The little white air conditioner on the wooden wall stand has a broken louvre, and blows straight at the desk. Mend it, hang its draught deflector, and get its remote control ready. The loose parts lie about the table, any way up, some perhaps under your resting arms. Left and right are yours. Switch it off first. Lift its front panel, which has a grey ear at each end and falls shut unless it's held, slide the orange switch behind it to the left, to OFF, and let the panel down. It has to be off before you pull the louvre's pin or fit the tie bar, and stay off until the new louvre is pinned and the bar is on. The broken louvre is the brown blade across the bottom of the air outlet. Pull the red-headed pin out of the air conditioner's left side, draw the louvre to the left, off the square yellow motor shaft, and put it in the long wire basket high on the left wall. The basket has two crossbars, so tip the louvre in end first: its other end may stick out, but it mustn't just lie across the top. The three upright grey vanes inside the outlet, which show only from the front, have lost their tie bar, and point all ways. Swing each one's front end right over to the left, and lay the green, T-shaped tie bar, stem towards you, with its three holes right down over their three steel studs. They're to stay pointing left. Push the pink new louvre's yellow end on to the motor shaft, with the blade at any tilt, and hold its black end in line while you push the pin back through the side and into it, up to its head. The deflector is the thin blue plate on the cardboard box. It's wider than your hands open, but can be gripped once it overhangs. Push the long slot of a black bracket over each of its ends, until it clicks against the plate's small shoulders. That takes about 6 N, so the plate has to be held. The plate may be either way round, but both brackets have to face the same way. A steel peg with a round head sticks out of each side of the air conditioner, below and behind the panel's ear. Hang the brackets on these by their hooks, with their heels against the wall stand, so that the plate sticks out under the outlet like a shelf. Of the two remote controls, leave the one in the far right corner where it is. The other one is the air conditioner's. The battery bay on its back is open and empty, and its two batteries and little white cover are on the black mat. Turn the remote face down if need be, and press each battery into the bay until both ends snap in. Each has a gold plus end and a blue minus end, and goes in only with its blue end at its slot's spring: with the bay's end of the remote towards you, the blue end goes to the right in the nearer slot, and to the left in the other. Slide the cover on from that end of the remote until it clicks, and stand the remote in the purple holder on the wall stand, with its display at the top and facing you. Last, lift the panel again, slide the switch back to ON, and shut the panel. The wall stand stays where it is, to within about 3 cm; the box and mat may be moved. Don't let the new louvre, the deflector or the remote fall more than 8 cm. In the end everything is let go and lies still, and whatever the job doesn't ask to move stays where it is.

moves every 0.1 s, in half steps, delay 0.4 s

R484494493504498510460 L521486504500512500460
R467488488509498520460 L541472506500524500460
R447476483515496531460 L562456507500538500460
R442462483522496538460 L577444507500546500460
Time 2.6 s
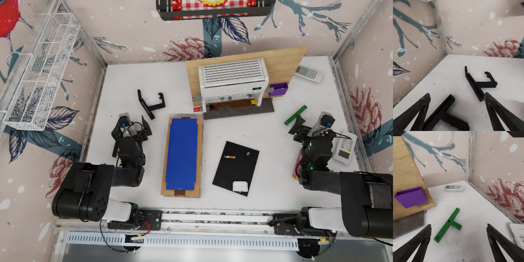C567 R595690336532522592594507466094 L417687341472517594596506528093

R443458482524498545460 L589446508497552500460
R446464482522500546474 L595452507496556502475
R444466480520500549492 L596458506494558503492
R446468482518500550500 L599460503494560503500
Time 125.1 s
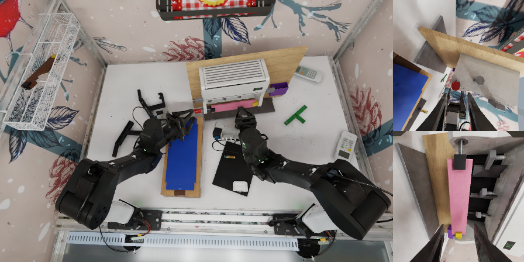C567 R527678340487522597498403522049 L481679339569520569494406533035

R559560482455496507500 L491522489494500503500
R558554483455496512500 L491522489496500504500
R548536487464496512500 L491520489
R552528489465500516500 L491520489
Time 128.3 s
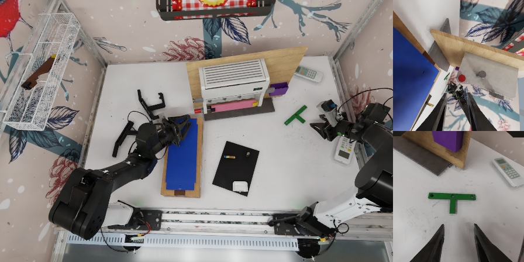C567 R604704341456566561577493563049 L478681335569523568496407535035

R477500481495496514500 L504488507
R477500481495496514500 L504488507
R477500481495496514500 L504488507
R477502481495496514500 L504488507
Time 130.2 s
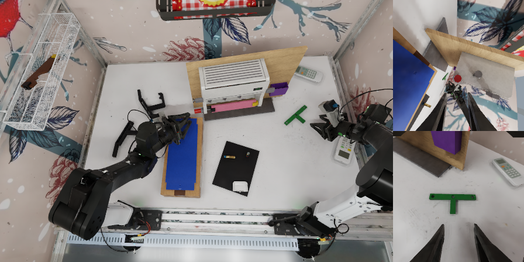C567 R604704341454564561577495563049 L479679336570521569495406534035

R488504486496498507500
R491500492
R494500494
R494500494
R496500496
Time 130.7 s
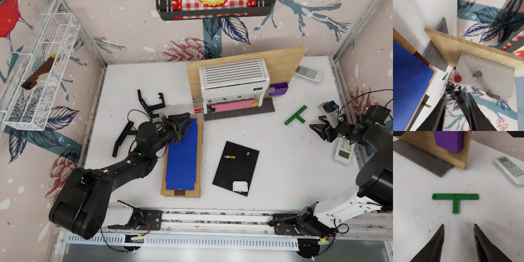C567 R602705339452564560577499564049 L479679337570521569495406534035

R496500496
R496500496
R496500496
R496500496
R496500496
R496500496
R497500497
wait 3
R486516512500500500491
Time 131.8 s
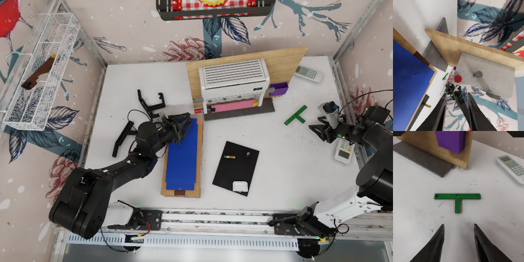C567 R602705338451564559577500564049 L479680337570521569495406534035

R475528520499500499491
R477530522499500499494
R478532529
R487534529
R494530524
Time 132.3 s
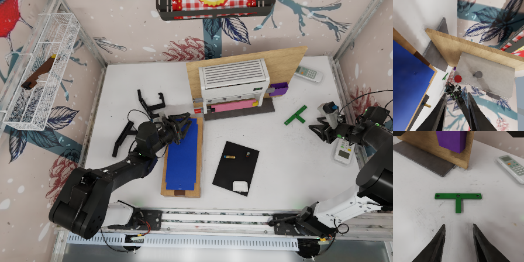C567 R601706338451564559577500564041 L479680337570521569495406534035

R495530523497504497500
R499528521498506496500
R500526517497506494500
R498526517497504494500
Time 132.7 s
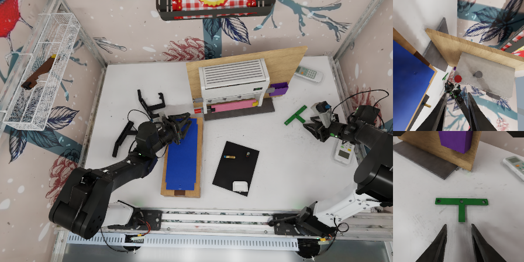C567 R596709342448563559576501565041 L479680337570521569495406534035

R499526518497504494500
R499526518497504494500
R503520517497504494500
R509510517500506494500
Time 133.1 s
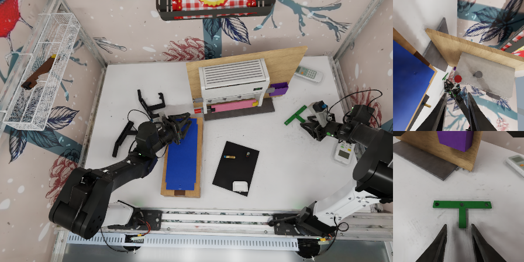C567 R595710343448562559576501565041 L479680337570521569495406534035

R512508514500506494500
R510508512500504494500
R509510511498504496500
R509510511498504496500
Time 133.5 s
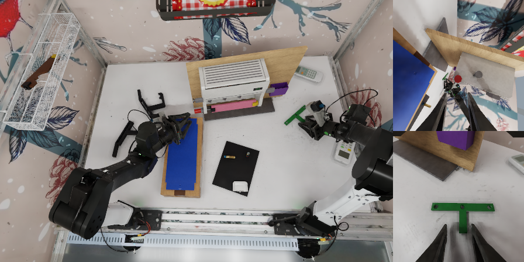C567 R594711344448562559576501565041 L479680337570521569495406534035

R509510511498504496500
R509510511498504496500
R509510511498504496500
R509508511500504494500
R507504510500502494500
R506500508
R503500506
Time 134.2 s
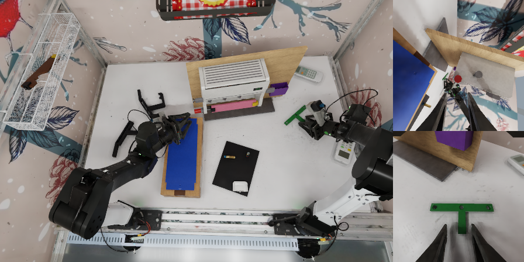C567 R595712345449562559576502564041 L479680337570521569495406534035

R503500506
R503500506
R503500506
R503500506
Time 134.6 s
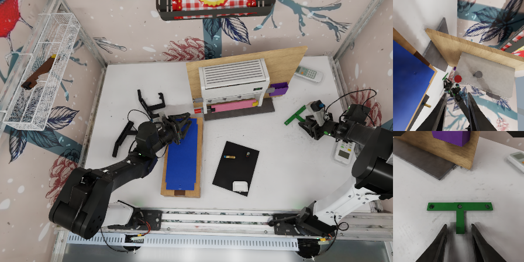C567 R595713345450563560577501564041 L479680337570521569495406534035

R503500506
R503500506
hold
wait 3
R500500500500500500494
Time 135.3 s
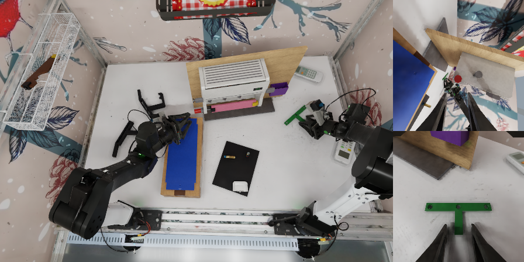C567 R596713346451564560577500564041 L479680337570521569495406534035

R499500499500500500494
R499500499500500500488
R499500499500500500488
R500500500500500500488
R500500500500500500488
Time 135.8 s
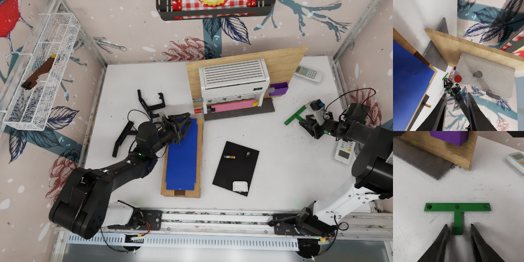C567 R596713346451564560577500564035 L479680337570521569495406534035

R500500500500500500488
R500500500500500500491
R499500499500500500493
R501500499500500500495
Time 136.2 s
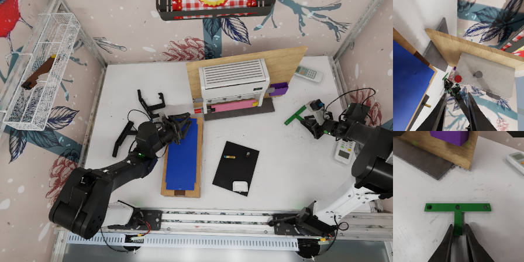C567 R596713346451564560577500564017 L479680337570521569495406534035

R501500499500500500495
R500500500500500500504
R500500500
R501500499
